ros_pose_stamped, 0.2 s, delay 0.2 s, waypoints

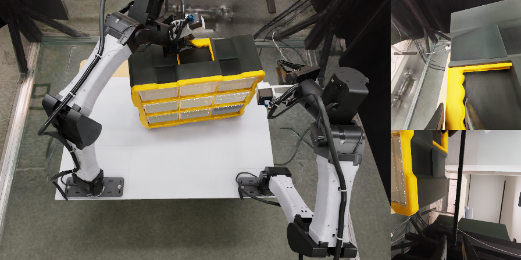R 247 -249 403, 88 37 -29, 28 9 96, 16. L 387 -25 318, 28 -77 -58, -96 -16 -25, 23. Camera -127 1 934, 35 -5 -93, -1 -100 5
right_pose: {position: {x: 0.2471, y: -0.2493, z: 0.4025}, orientation: {x: 0.454, y: 0.665, z: 0.500, w: 0.320}}
right_gripper: {position: 0.0163}
left_pose: {position: {x: 0.3874, y: -0.0250, z: 0.3184}, orientation: {x: 0.641, y: -0.615, z: 0.412, w: 0.203}}
left_gripper: {position: 0.0227}

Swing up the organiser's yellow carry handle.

right_pose: {position: {x: 0.2482, y: -0.2507, z: 0.4008}, orientation: {x: 0.456, y: 0.664, z: 0.500, w: 0.318}}
left_pose: {position: {x: 0.3778, y: -0.0245, z: 0.3404}, orientation: {x: 0.576, y: -0.654, z: 0.483, w: 0.082}}
left_gripper: {position: 0.0172}
